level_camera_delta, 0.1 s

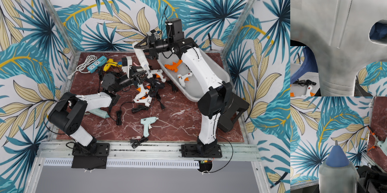R -42 540 547, -97 23 1, 23 97 -5, 41. L 1 611 488, 89 -28 35, 27 -30 -92, 32. Camera 928, -1 87 49, 100 2 0

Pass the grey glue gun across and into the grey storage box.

R500500500500500500459 L501500498501501500468
